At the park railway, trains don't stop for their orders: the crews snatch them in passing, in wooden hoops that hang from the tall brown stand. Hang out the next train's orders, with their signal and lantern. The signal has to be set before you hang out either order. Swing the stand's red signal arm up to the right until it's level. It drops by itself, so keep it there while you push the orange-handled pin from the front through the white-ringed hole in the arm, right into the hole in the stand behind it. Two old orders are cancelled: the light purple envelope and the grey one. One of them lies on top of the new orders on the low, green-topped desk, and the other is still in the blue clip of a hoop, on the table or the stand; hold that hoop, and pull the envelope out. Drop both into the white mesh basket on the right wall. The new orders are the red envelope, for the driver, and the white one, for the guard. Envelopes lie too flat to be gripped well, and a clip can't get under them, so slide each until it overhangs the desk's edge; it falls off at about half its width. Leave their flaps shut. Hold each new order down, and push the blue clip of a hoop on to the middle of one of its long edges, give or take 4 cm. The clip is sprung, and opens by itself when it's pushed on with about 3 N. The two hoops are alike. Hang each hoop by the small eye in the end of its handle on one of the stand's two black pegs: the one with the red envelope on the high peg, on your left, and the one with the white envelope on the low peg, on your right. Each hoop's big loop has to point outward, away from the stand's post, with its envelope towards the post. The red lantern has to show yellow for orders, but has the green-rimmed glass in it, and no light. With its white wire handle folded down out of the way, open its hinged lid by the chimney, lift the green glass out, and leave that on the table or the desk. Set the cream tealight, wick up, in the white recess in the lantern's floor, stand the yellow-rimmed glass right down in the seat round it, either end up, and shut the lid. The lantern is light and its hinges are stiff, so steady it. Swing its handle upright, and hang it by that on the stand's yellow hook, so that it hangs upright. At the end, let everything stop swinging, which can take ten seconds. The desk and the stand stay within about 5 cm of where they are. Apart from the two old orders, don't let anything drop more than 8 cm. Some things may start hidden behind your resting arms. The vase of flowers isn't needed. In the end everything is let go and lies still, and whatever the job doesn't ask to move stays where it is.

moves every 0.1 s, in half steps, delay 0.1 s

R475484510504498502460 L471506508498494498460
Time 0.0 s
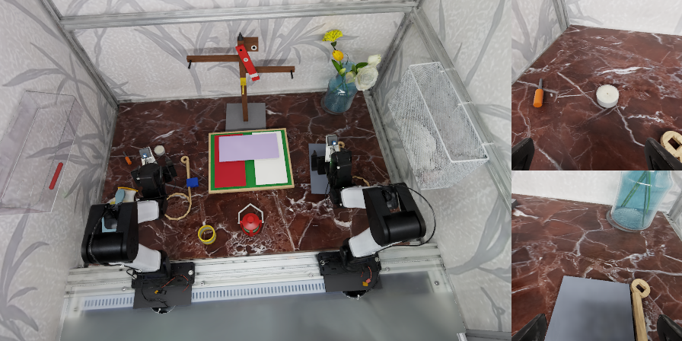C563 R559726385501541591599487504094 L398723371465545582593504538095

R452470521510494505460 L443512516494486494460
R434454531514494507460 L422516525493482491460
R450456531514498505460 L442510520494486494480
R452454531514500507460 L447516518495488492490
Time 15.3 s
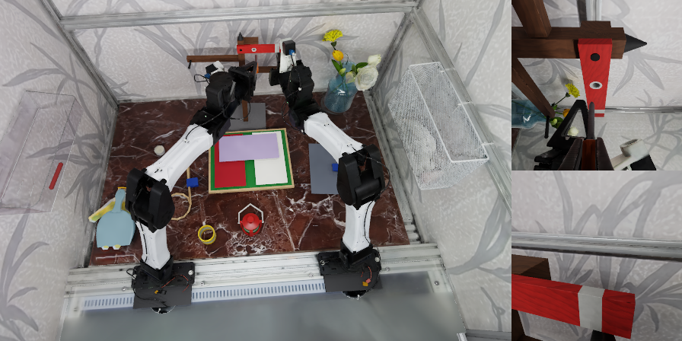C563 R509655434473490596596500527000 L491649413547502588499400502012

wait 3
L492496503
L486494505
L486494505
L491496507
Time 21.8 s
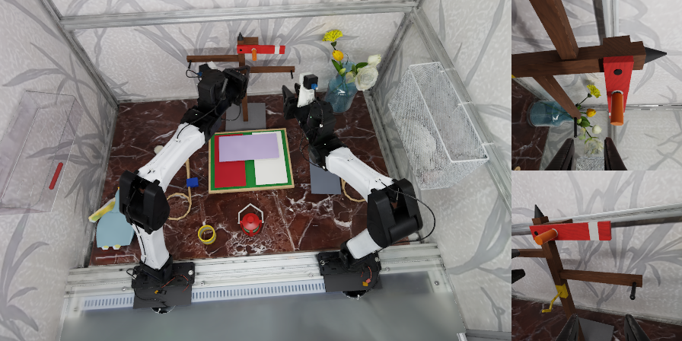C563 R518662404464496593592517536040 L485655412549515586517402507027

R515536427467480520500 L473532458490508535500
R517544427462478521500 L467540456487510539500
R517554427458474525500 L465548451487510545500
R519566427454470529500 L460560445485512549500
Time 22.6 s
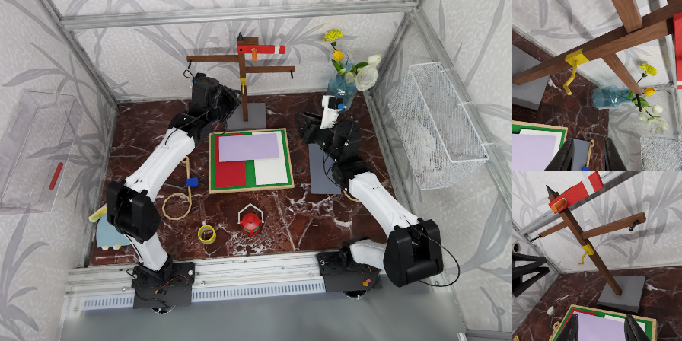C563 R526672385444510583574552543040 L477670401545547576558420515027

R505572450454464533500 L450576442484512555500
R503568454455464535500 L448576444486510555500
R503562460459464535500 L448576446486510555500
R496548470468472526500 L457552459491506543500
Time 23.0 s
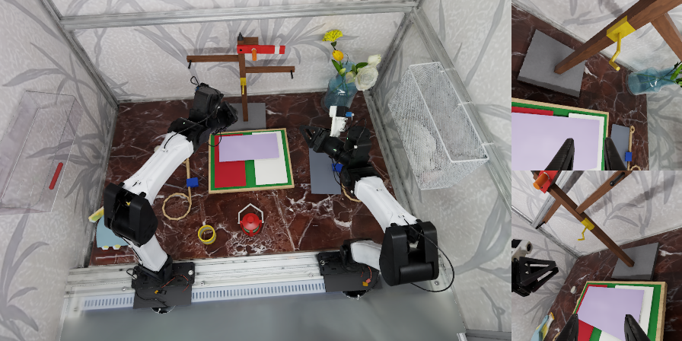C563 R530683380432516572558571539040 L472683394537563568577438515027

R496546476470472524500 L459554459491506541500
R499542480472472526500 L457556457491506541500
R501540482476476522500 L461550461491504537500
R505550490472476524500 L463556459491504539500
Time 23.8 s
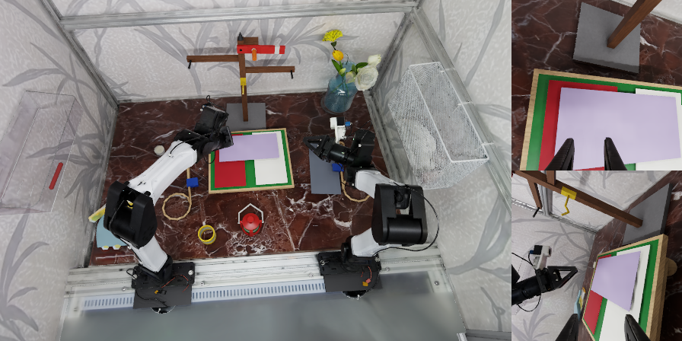C563 R533700379416515552532592524040 L464703385516580558595472513027

R504536522480478523500 L464552465495506538500
R506536530480478523500 L474530476498502528500
R504532532482478523500 L481512487501500518500
R505536536482478523500 L486498493501498510500
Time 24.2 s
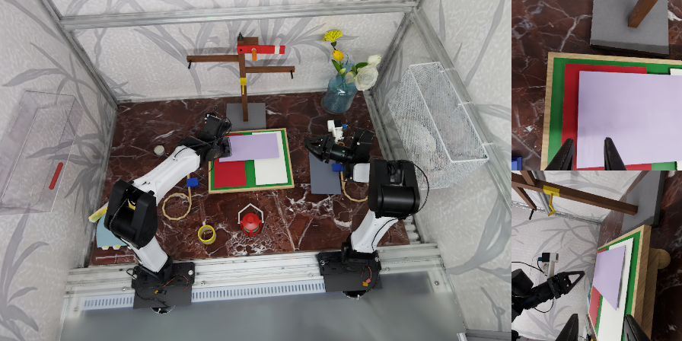C563 R535709384410511543519597514040 L461711381507584554599486510027

R502524522487484517500 L488498493501498508500
R503516516489484513500 L488498493502498506500
R501508514491486511500 L491500491502496506500
R505514518489488511500 L491500491
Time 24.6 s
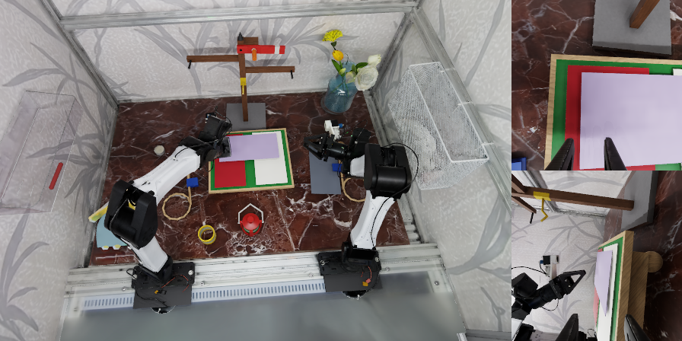C563 R536715389407506536510599509040 L460711381505583555599488509027

R503520514485490511500 L494496494
R503518510485490509500 L496494496
R503512510489492507500 L496494496
R503510510491492507500 L496494496
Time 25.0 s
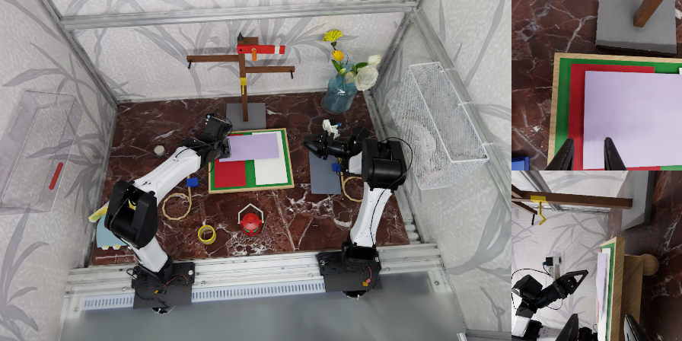C563 R536718392405503532505600505040 L460712381503584555599490510027

R503514508489494507500 L498494496
R503516508489494507500 L498496496
R503510508490494505500
R504504506492496503500 L498504498
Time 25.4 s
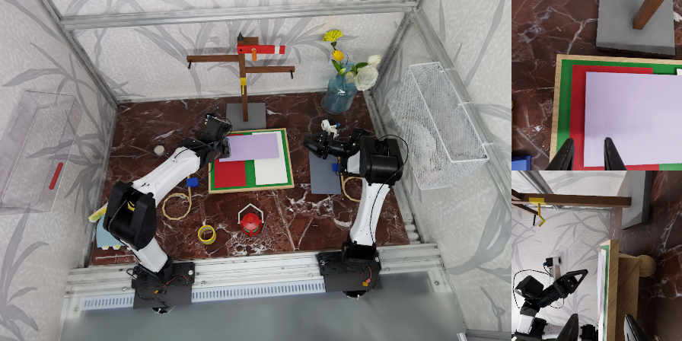C563 R536720393404501530501600503040 L459710381503583556599490510027

R502500504494498502500 L500504498
R502502502494498502500
R502504502494498502500
R502504502494498502500
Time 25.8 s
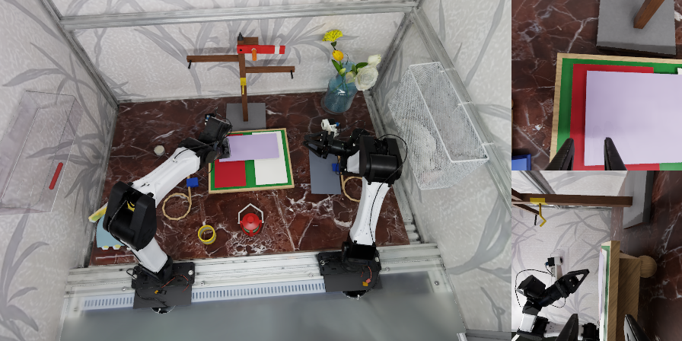C563 R537720394404500529500600502040 L459711380503583556599490510027

R502506502494500500500
R500508500
R500506500
hold
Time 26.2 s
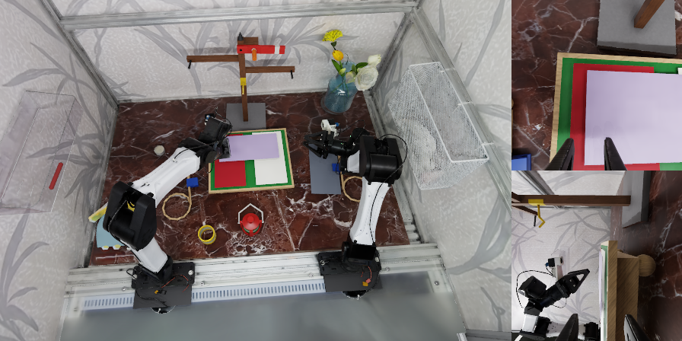C563 R537721394404500528500600500040 L459711380503583555599490511027

hold
hold
R500494500
R500494500
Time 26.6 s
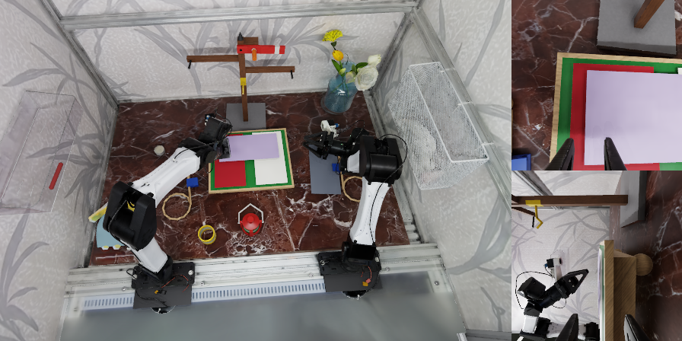C563 R537721394404501528500600499040 L459711380503583555599490511027

R500494500
R500494500
R500494500 L502522500
R500494500 L502544500502502498500
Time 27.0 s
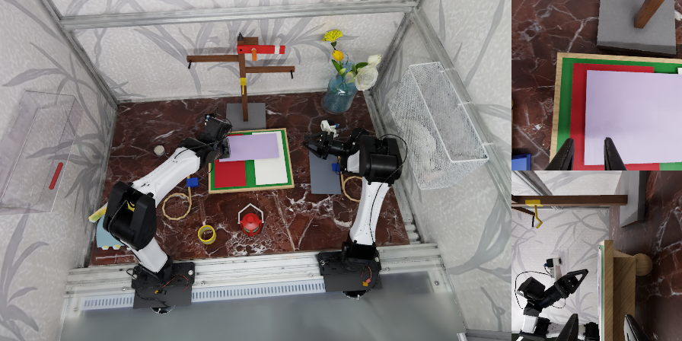C563 R537722394404501528501600499040 L459711380503583555599490511027

R500494500 L504554502
R500494500 L505548508
L511532517506502496500
L511528517506502496500
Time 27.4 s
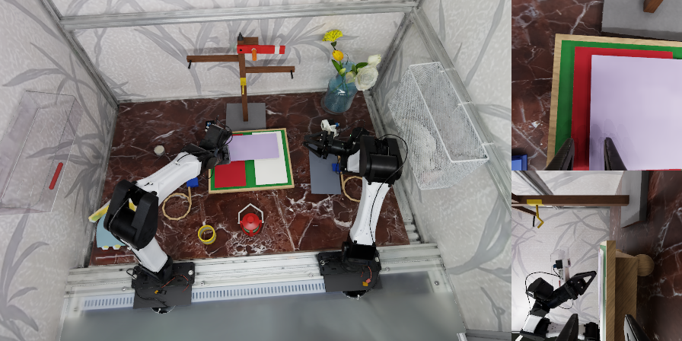C563 R537721394404501528501600500040 L458718379502584554599491511027

L509522513
L507516511
L517516511
L528522508
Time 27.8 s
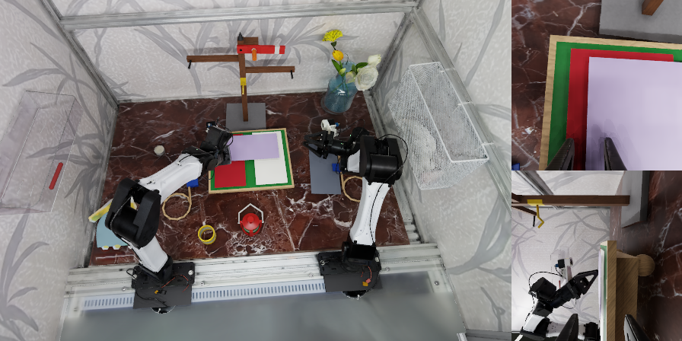C563 R537721394404501528501600500040 L459720380503583556599489510027

L535520508
L540520507
L540520503
L538520501
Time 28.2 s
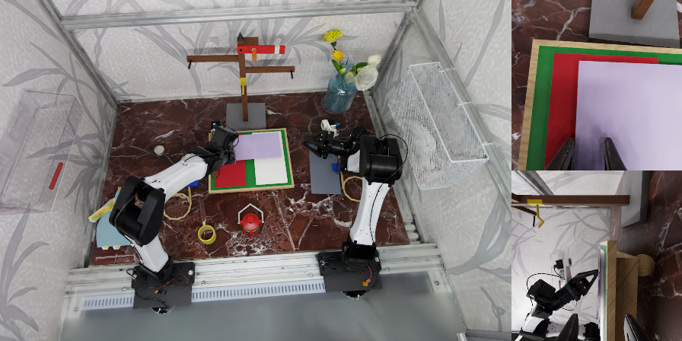C563 R537721394404501528501600500040 L464720381504581558599489509027

L536520501494500500500
L536520499492500501500
L534520498492500501500
L534522498492500501500
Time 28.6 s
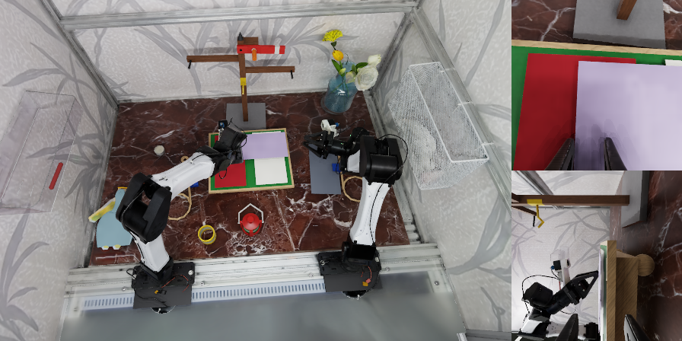C563 R537721394404501528501600500040 L470720382505581559599488509027

L532522498492500501500
L532522498492500503500
L532522496492500503500
L534522496494500504500
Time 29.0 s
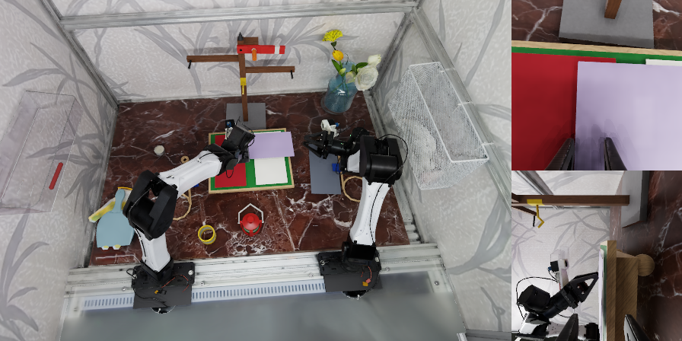C563 R537721394404501528501600500040 L476720383505581559599487509027

L526518496494498502500
L520516497494498502500
L512512497492498501500
L508510499494500504500
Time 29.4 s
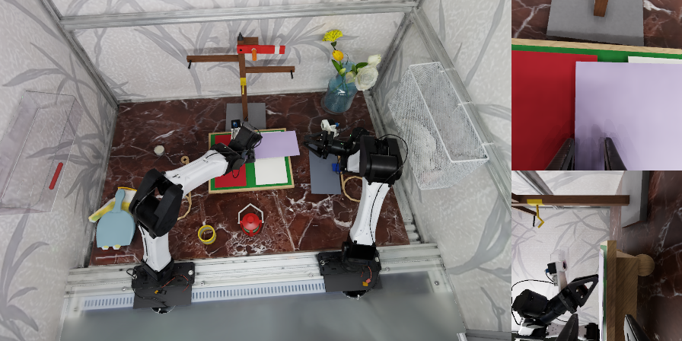C563 R537721394404501528501600500040 L480720382505581558599487509027

L504506498494500504500
L504504500
L498498502
L496490504
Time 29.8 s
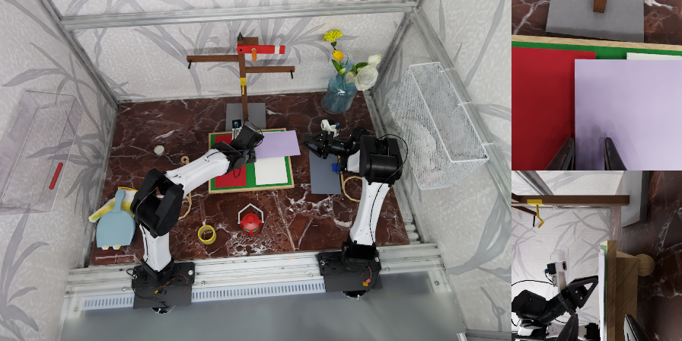C563 R537721394404501528501600500040 L481719382504582557599489509027

L496474504
L498456504
L500432506
L498418504
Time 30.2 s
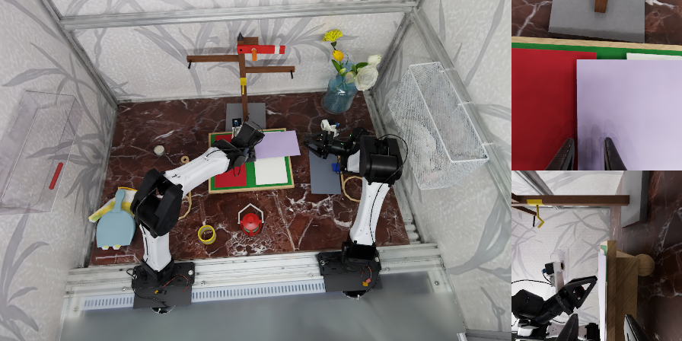C563 R537721394404501528501600499040 L480717381503583556599490509027

L496434502
L494454498
L494476496
L496484500
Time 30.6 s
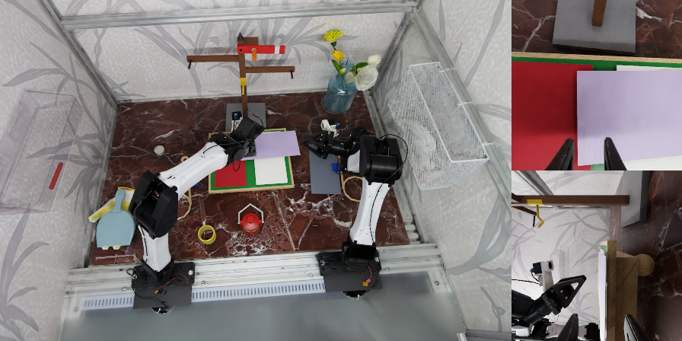C563 R537721394404501528501600499040 L481710382504583556599490509027

L498482504
L498480506
L502480504
L504484504
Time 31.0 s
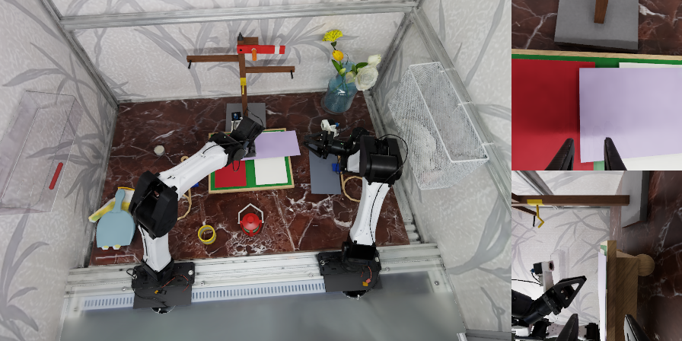C563 R537721394404501528501600500040 L480710381503583555599491509027

L502488502
L502494500
hold
hold
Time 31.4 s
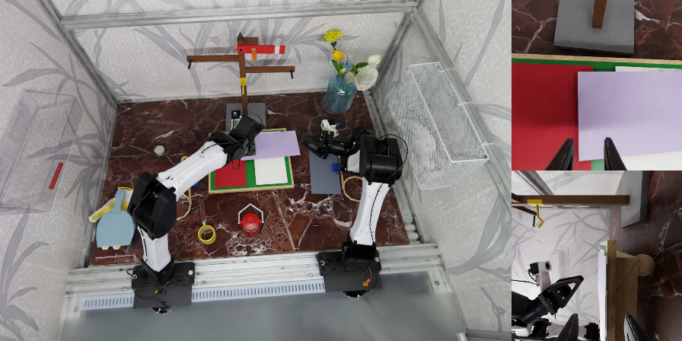C563 R537721394404501528501600500040 L481708382504583556599489509027

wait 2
R475500508500496500500 L490500493500498500508
R451500517500494502500 L481500485500496500508
R440500524500494502500 L458500465500490502505
R434504527500492500500 L439504450500484504500
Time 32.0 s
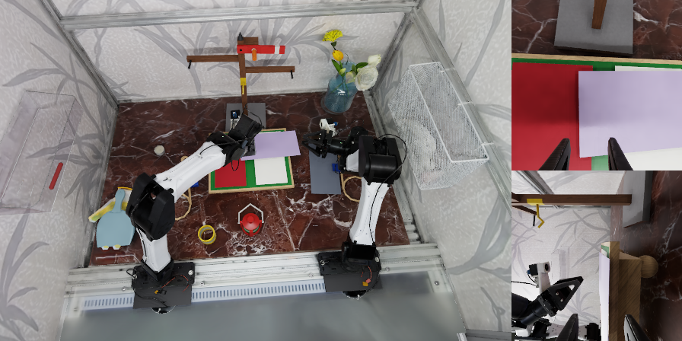C563 R534719395404500526500600501040 L480706380504583556599489509033

R452514523 L443506456500482504500
R471520520492500499500 L437504457500478504500
R479526517492502501500 L431508455500476506500
R479528515492502501500 L418514442499474508500
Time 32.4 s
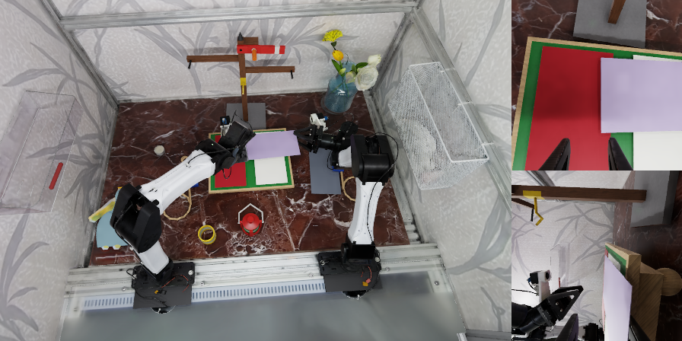C563 R527717397403500523500600503040 L472704373502582557598488515033

R481526513492502499500 L431512457499478508500
R485520509 L431512457499478508500
R491518509 L429518455499476508500
R493516510 L416524440497472510500
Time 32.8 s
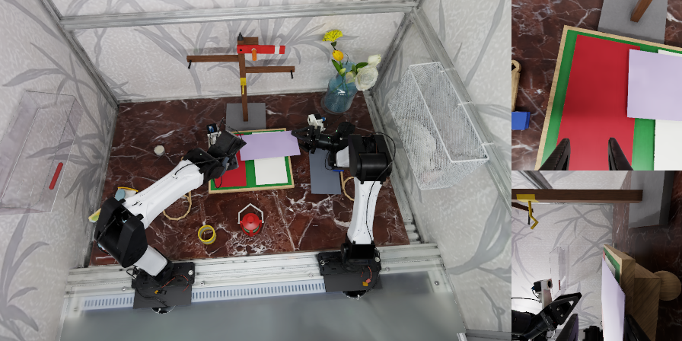C563 R525719398403500524500600500040 L463703365497582557597488523033

R493514508 L433520455497476510500
R493514508498500500460 L433520455497474510500
R494514506498500500460 L427528451497472512500
R496514504498500500482 L414538436495468514500
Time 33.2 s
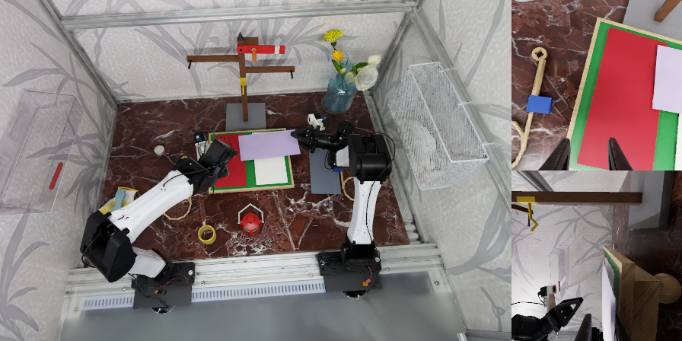C563 R524719398403500524500600500010 L455704357491582557594488532033

R498512500 L431528451497474512500
R500506500 L431528453499472512500
L429534449499470512500
L418542436497466514500
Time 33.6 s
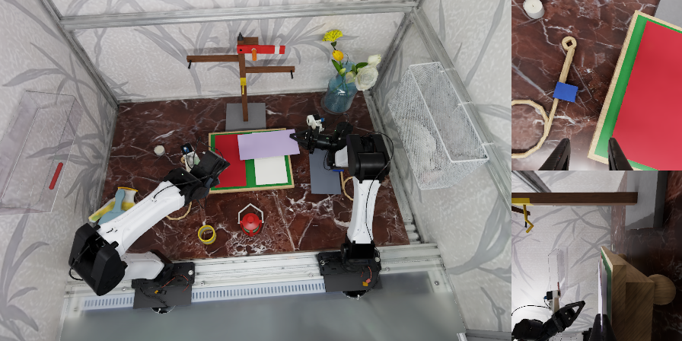C563 R524721399403500524500600499001 L446706349484582555590490542033

L433534449497472512500
R510484497 L435534449497472512500
R520468495 L432540445497470512500
R531454492 L422546434497466514500
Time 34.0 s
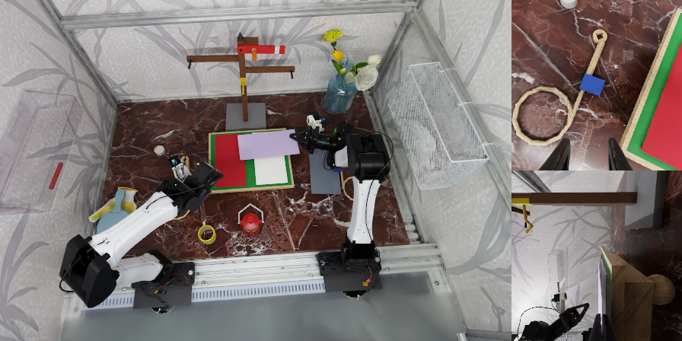C563 R524721399403501524500600499001 L438710342476582553584490553033

R525452492 L436538447497472514500
R531430484508502499500 L439542450497470516500
R532420474510504497500 L439552450497468516500
R536410468510506497500 L432566439497464516500
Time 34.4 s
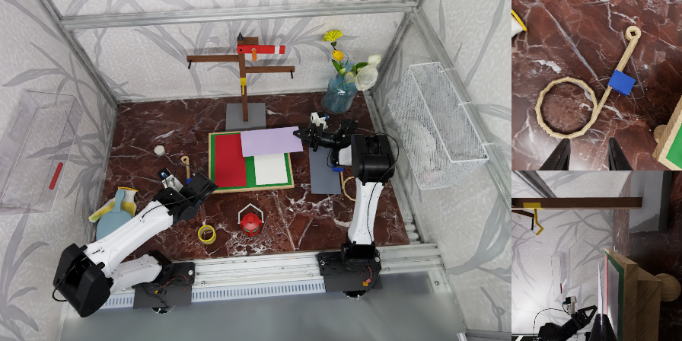C563 R527716399403501526501600499001 L430715334469582548576491564033

R540404469514510495500 L436572439497462516500
R540406469514512495500 L442572444499460516500
R538412467512512495500 L446574446501460516500
R526440474508508495500 L457556461501470514500
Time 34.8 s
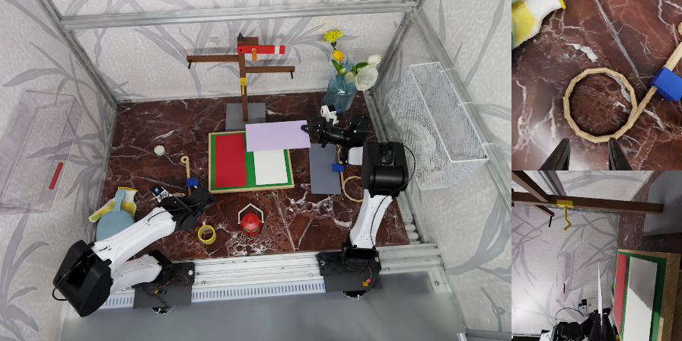C563 R533701395405501531503600508001 L423726326458582539564496577033

R528442474508510495500 L469530478503480510500
R530440472508512495500 L480508493505490508500
R536426466508514495500 L480506495503494510500
R530436474510512497500 L480506493499496512500
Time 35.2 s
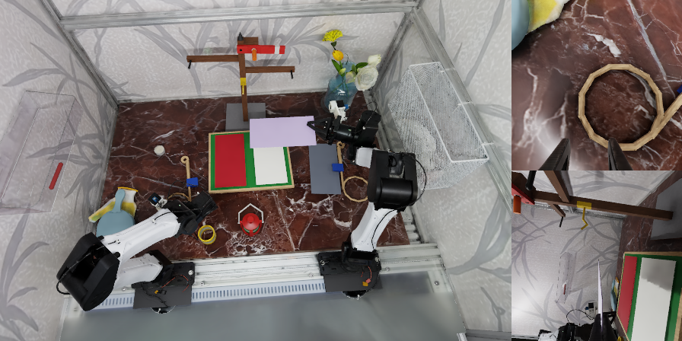C563 R537692392407501536506599513001 L421731323455581536557495582033

R528436474510512497500 L479506490499498514500
R530442472506512496500 L481506491497498512500
R536430468508514495500 L487504491497500510500
R528440472508512497500 L492500495498500506500
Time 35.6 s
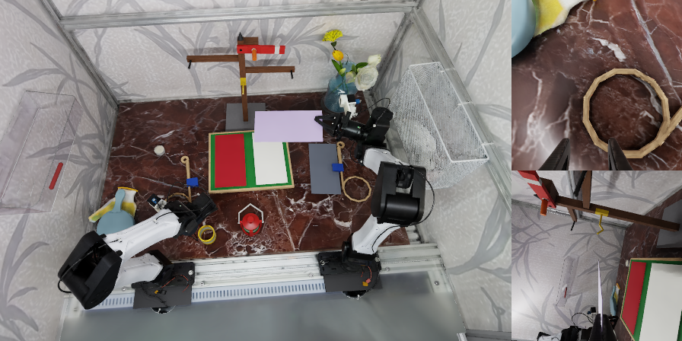C563 R541681389409501541509598519001 L419731323451580536555496583033

R528436474510512497500 L496500496
R528436476508512497500 L496500494
R534422472510514495500 L498500494
R528428476512512495500 L498500496
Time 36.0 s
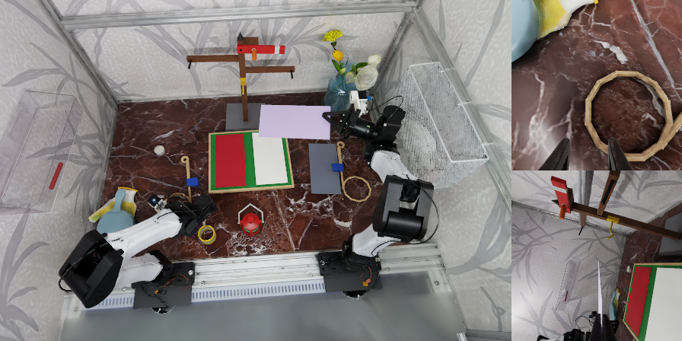C563 R545673386411500546512596523001 L418731322450579536555497583033

R530422474515514493500
R532426474513514493500
R540418471513516493500
R532432474512514495500
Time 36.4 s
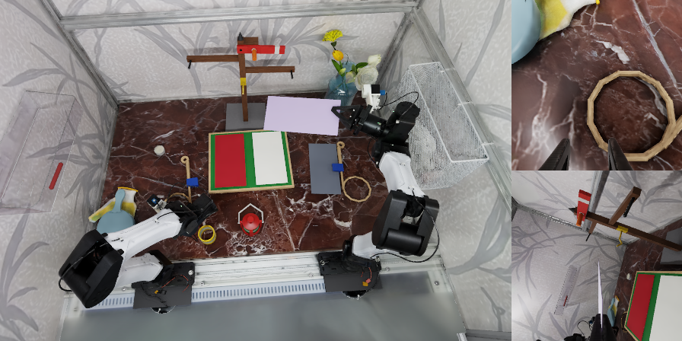C563 R550662384415500552517594529001 L418731322449579536555498583033

R532434472513514493500
R536436472513516491500
R544422469515518489500
R534436472515514491500
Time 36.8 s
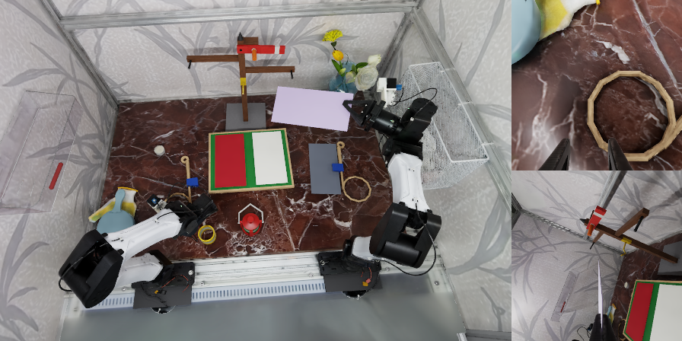C563 R556653382419499558523591533001 L418731322449579535555498583033

R534438470515514489500
R540440471513516489500
R550430467515520487500
R534440466513514489500
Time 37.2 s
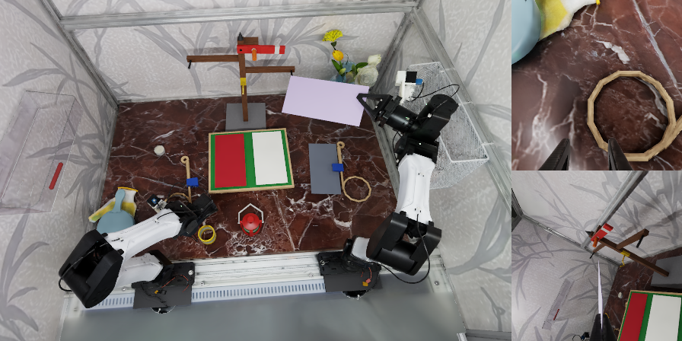C563 R563644380424499565531587538001 L418731322449579535555498583033

R531440464515512487500
R535440464515514487500
R547432463517518485500
R532446466513514489500
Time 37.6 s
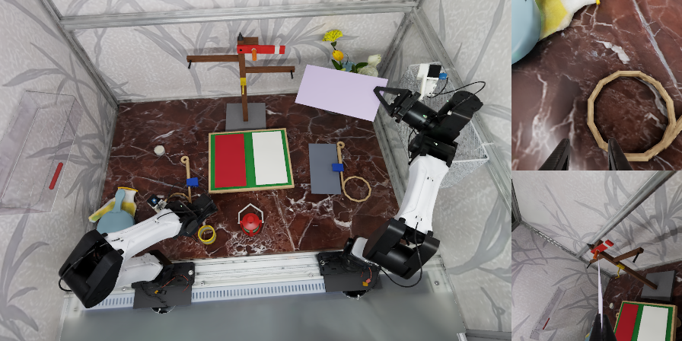C563 R571635377431498572540582541001 L418731322449579535555498583033

R527444464513512487500
R529440462513514485500
R539432459517516483500
R547430455517520481500
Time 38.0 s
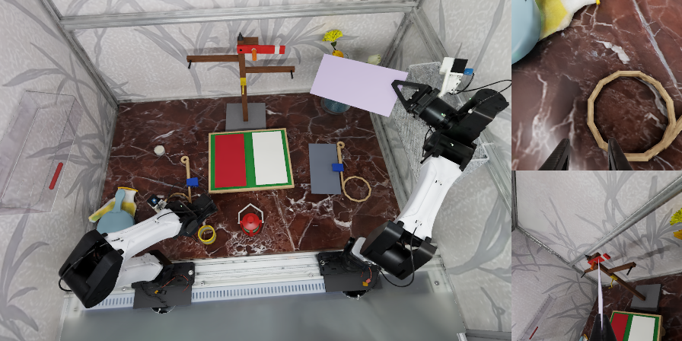C563 R578626374438497578550575542001 L418731322449579535555498583033

R547436457515520481500
R537444460513518483500
R539450459514520479500
R543456459512522479500
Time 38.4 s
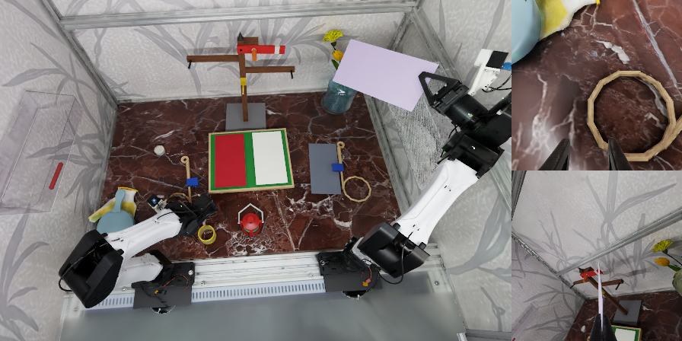C563 R587615369448495585563565543001 L418731322449579535555498583033

R537462462509518483500
R537460460509520481500
R541460459510522479500
R530468466507518482500
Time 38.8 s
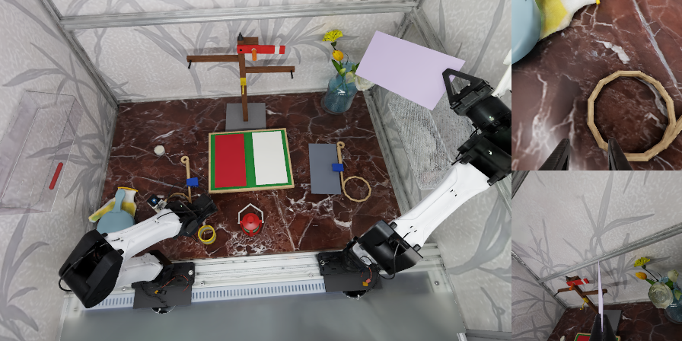C563 R595608364459494591575554538001 L418731322449579535555498583034

R532472466510522479500
R536476466510524477500
R544480469512530471500
R550484471512534469500
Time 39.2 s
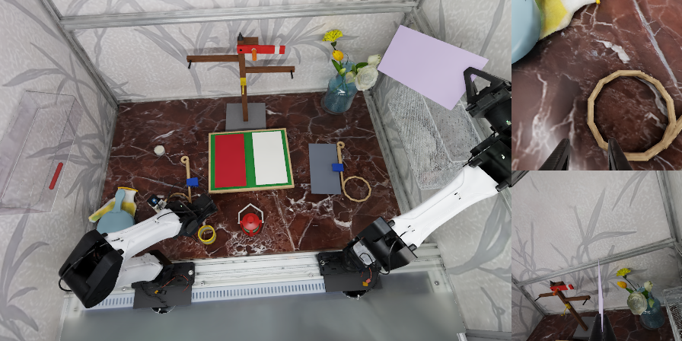C563 R602603360469494595586542531001 L418731322450579535556498583034

R545500481510536467500
R543510485510538465500
R539524491511540463500
R539532491509540463500
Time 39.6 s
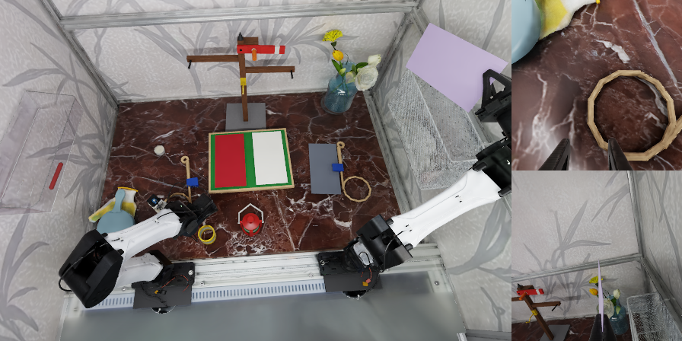C563 R610604358484492598595526517001 L418731322450579535556498583034

R541530493511542459500
R541528493511542457500
R533538492510536465500
R523544492508528468500
